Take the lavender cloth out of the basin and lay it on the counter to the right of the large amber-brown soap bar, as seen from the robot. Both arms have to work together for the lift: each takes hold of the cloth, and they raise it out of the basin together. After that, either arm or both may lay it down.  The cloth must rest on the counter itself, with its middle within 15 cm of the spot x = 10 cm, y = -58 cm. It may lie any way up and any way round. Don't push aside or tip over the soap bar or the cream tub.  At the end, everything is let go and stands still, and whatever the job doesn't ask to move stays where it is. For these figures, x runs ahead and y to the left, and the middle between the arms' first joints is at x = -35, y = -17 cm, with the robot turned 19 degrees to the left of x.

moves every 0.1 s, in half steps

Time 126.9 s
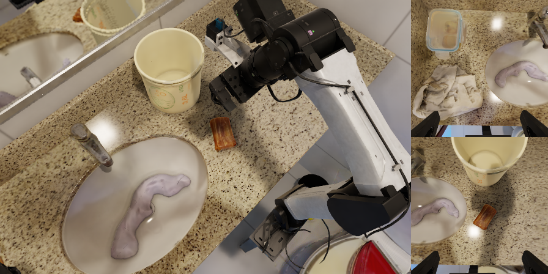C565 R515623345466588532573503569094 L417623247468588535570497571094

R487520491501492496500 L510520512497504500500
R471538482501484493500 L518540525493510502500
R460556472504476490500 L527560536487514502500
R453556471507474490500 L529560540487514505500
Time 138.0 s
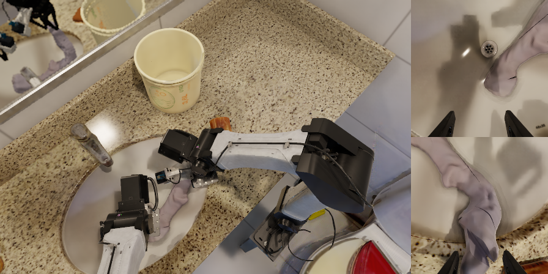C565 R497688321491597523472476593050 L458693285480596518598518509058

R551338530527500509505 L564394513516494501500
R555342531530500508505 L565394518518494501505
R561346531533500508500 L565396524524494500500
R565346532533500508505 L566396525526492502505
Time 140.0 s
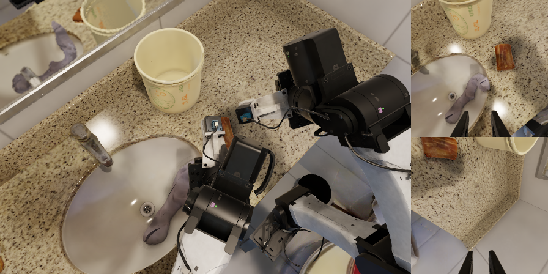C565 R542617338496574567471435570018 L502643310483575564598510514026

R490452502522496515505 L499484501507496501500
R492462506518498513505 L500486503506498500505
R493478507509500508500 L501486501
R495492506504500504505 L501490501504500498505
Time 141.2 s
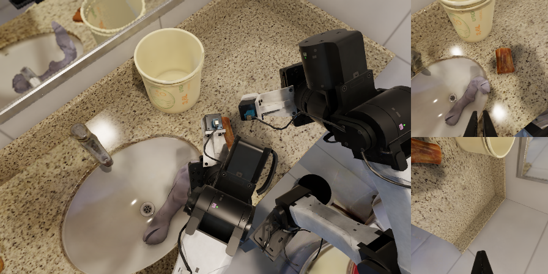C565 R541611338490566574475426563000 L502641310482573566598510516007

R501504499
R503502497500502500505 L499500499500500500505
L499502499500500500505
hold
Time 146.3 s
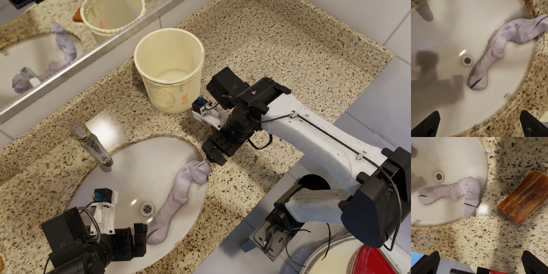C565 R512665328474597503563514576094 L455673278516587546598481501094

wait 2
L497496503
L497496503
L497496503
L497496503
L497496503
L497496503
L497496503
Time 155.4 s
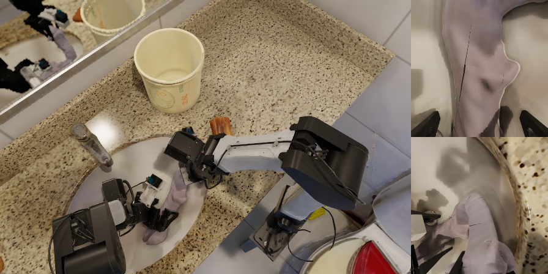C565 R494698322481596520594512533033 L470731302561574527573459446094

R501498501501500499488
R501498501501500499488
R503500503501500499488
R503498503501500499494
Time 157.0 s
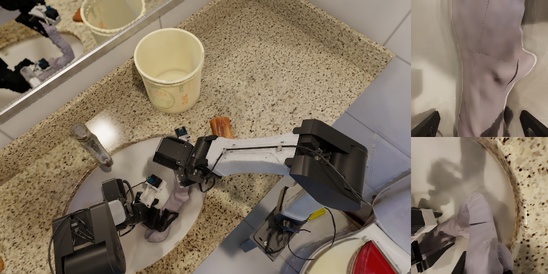C565 R492691320487596526594503535030 L470731302561574526573459446094

R498462496510504495500
R501474499507504498500
R499480501504502501500
R496484502
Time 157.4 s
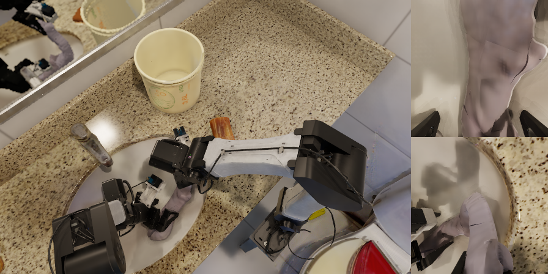C565 R492689320491595529594499534030 L470731302561574526573459446094

R493484502503500506500
R490484502505500507500
R490484502505500507500
R490486502503500506500
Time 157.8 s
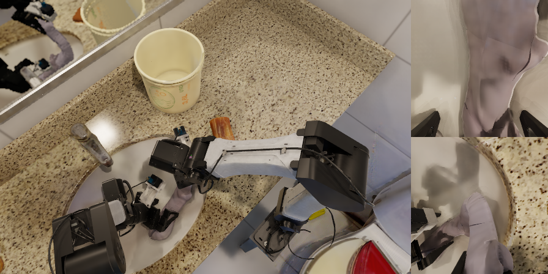C565 R492688320490595530594499534030 L470731302561574526573459446094

R493490502
R494496500
hold
hold
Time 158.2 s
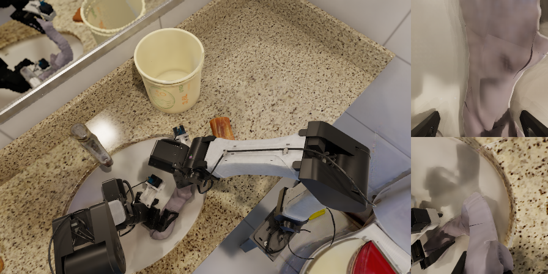C565 R492687320489595530594500534030 L470731302561574526573459446094

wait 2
R496490499501500499500 L507494504501502496500
R493480496504500498500 L513488506504504493500
R490472496507500495500 L519486509505504488500
R494474495507502493500 L522484512508506485500
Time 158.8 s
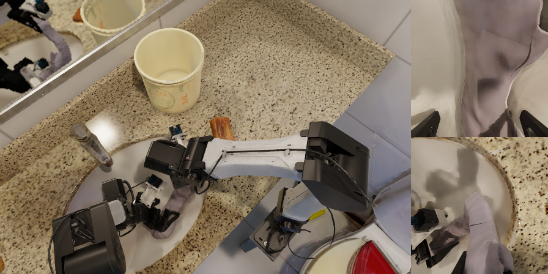C565 R489683319489594532594500535030 L472730302564572526572456446094

R498480496505502491500 L520486513509506487500
R506492497504502490500 L518490513508506491500
R510498498502502489500 L515492513508506491500
R508498497502502489500 L513492515510506492500
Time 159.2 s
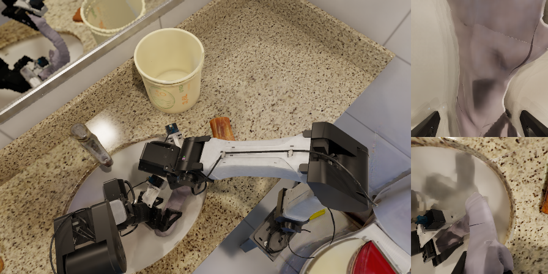C565 R488680318490593535594498534030 L474729302568568527569453444094

R503496497502502489500 L513494515510506492500
R503500497501502490500 L512494514508506494500
R504504498501502490500 L511494515510504495500
R508508500501502490500 L508494515508504497500
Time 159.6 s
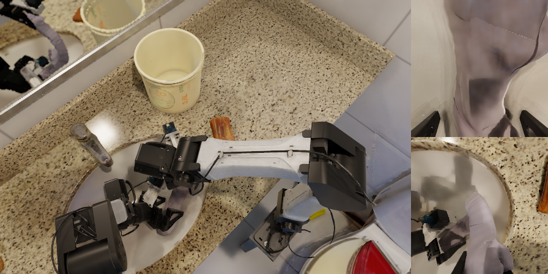C565 R487677318491593536594496534030 L476729302571565527566451443094

R507508498501500490500 L506496514510504498500
R506510500500500492500 L503498514508504500500
R504512501500500494500 L502498513507504501500
R504512501500500494500 L502498513507504501500
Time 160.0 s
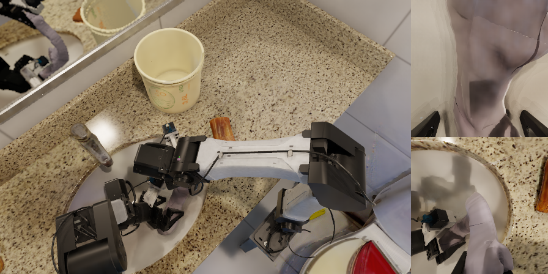C565 R487677318492593536594495534030 L476728303572564527566451443094

R504514501500500494500 L502498513507504501500
R506512500500500494500 L501498511507504501500
R503508500 L500500508
R503504500 L500500506
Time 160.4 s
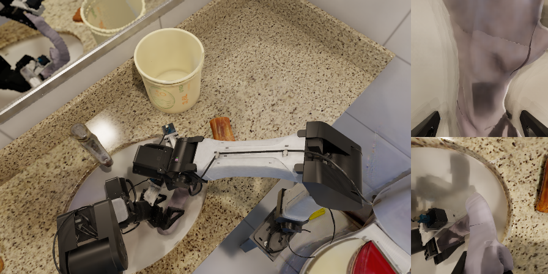C565 R488678318494593536594493534030 L476728304572563528565452441094

hold
hold
hold
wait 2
L506496508501496496495
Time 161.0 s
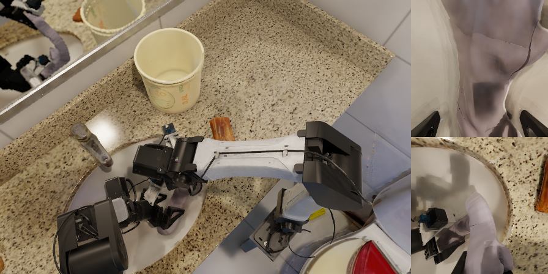C565 R488678318494593536594493534030 L476728304572563528565453440093

L512492514503494494495
L515490513504494493490
L515494511502494491490
L515496508500494492490
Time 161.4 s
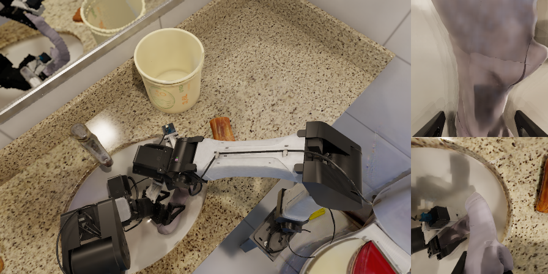C565 R488678318494593537594493534030 L478727307573561531564453439080

L515498508500492492495
L513500506500492492500
L512500505500492492500
L510502507501494493500
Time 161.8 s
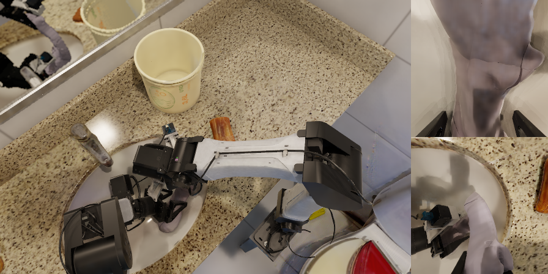C565 R488678318494593537594493534030 L480727309575558533564452440077

L509502502500494494500
L506502500
L503502497
hold
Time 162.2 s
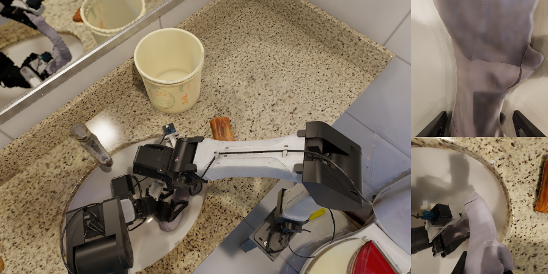C565 R488678318494593537594493534030 L481727309575556535564452440077

L498502496
L500502494
L498502496
hold
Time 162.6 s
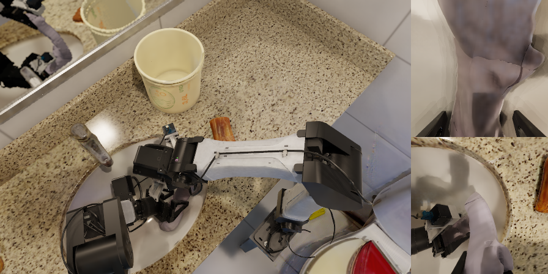C565 R488678318494593537594493534030 L481727309575556535564451441077

hold
hold
L501502499500500500495
L503506500500500500495
L504506501500500500490
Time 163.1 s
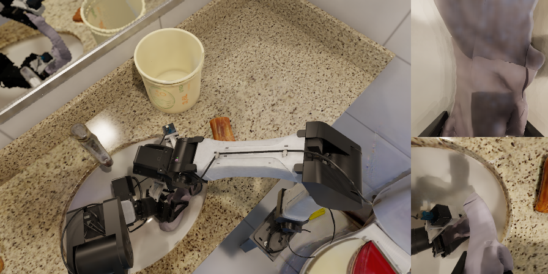C565 R488678318494593537594493534030 L481727309575555535564450441074

L501508501499500501490
L501508501499500501490
L501510501497500503490
L501510501497500503495
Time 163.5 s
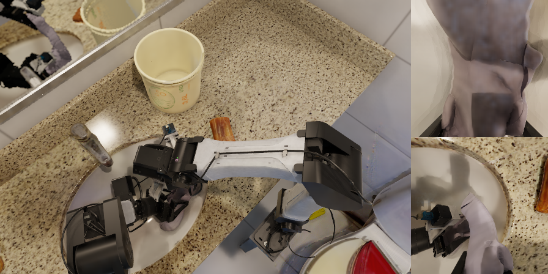C565 R488678318494593537594493534030 L481727309576555535563450441072

L500510500497500503495
L500510500497500503495
L500510500497500503505
L500510500
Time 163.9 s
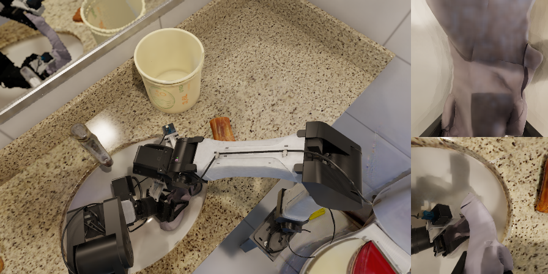C565 R488678318494593536594493534030 L482727309576554535563450441073

L500508500
L499508499
L499508499
L497506500
L497506500
L499506499
L497504500
L497504500
R503490500 L499492499
R504480498 L500480497
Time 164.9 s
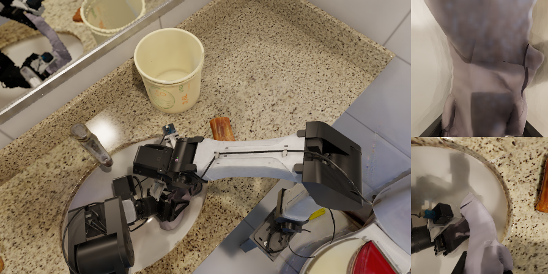C565 R488678318494593536594493534030 L482727309576555535563450441073

R507460495 L504456496500496503500
R510440495 L508434494500494503500
R517410494 L517402494499492501500
R522388493 L524382497500490500500
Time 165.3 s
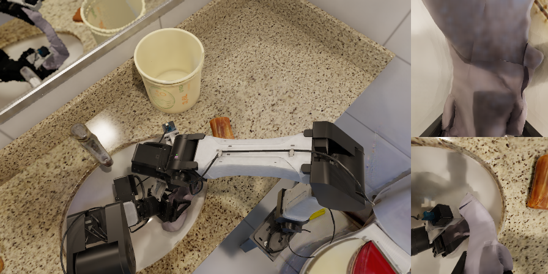C565 R489672317496593536594491534030 L484720308574557536566452442071

R528374496503502508500 L524370503501490499500
R535372497503502508500 L526364504503488500505
R541376502506502508500 L520360513506490500505
R540378507509502511500 L515354519510490501500
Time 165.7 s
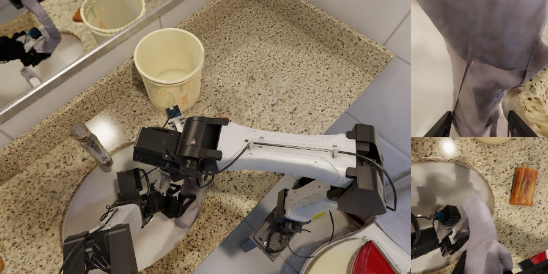C565 R493654316491593537594495534030 L488704309570560538570454445065

R539380514512502514500 L507356528510490504505
R534382522516502518500 L501356531512492505505
R528384528521500522500 L492354541515494511500
R526386534524500524500 L484352547518496513505
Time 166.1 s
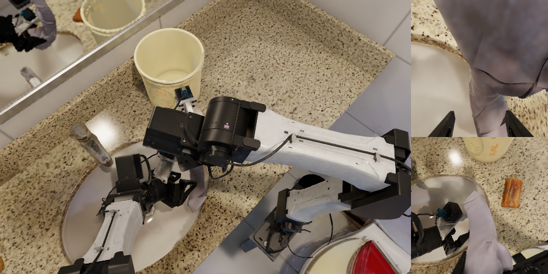C565 R497637318483590541594502534030 L489688314565563542574460447059

R519388536524500527500 L478352548519498515500
R512388540527500530500 L478354545518500516505
R505390542530500533500 L479360538518502516505
R503392544531500534500 L480366533519504517500
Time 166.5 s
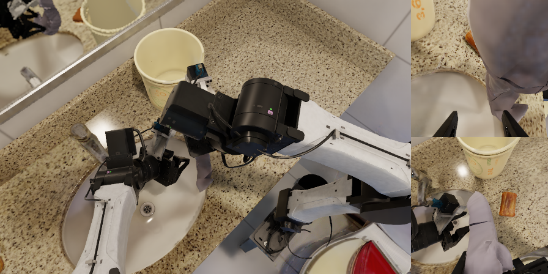C565 R500624321474584548593509535030 L484672324557567548579471447052

R498400541529502534500 L483380525518504516505
R493404540527502533500 L484392521516506515500
R487424532523502529500 L490420508512506508505
R484442526520502523500 L497446497509506502505
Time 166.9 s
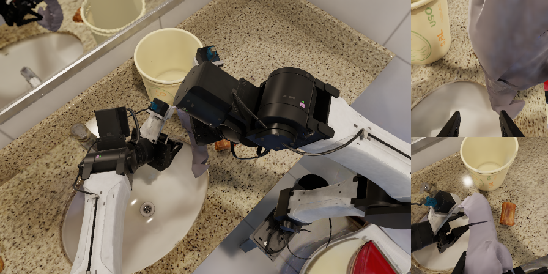C565 R501617324467578553592514536030 L481660329551569551581480445046

R485454522515502519500 L501468490507506498500
R487456520514502518500 L504472490507506495505
R487456520514504518500 L504468496510506495500
R485456519514504518500 L504468496510506495505
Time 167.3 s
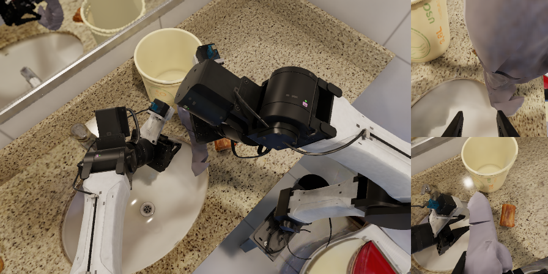C565 R501615325466577554592515536030 L481660328551570550581480445039

R487462518514504518500 L504468496510506495505
R488472513509502514500 L506470497510504495500
R493484507506502508500 L506472497508504497505
R496492504 L503474497507502498500
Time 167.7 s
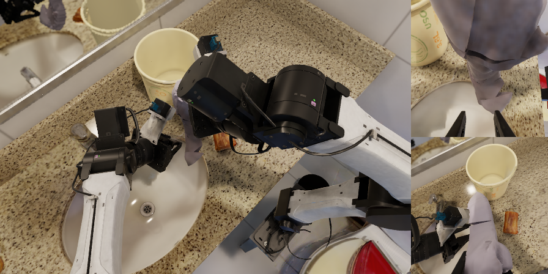C565 R500611327463572558592518536030 L483658328553568550579480443033

R497496500 L501482499506500500505
L497492500503500500505
hold
L496506502499498501505
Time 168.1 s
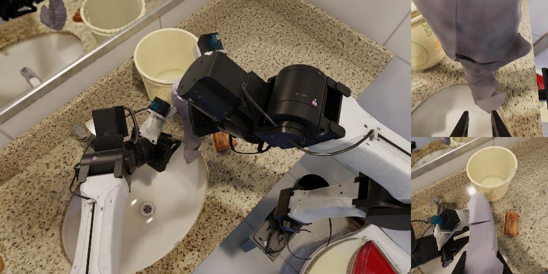C565 R500611327462571559592519536030 L483656327554567551579481442027

L497506503
L497508503499498501505
L497506503499498501505
L497506503
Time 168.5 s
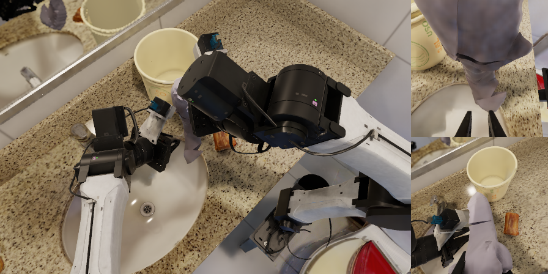C565 R500611327462571559591519536030 L483656327554567551579481442020

L499506501499498501505
R500504500 L497506503
L499506501497498500505
L499506501499498499505
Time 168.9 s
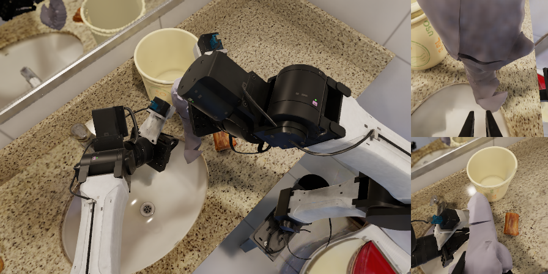C565 R500611327462571559591519536030 L483656328553567552579482442014

L500506500
L500506500499500499505
hold
L500502500500500500505
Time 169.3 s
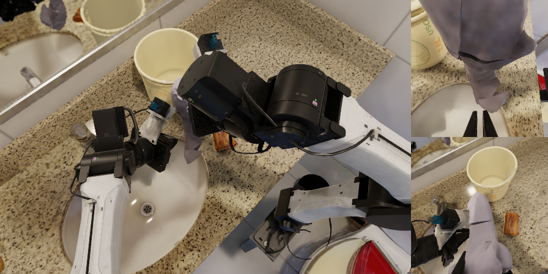C565 R500611327462571559591519536030 L483656328553567552579481442008

L500502500500500500505
hold
L500502500500500500505
hold
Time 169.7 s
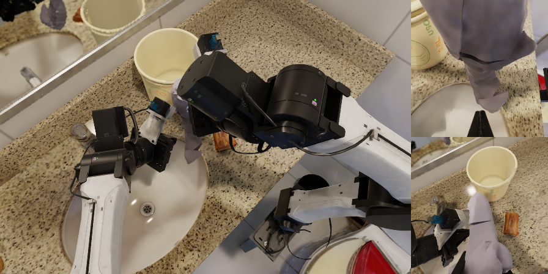C565 R500611327462571559592519535030 L483656328553567552579482442001

L500502500500500500505
L500502500500500500505
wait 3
R510502507 L494490495499500499540
R518502513499502501500 L487478488499500499540
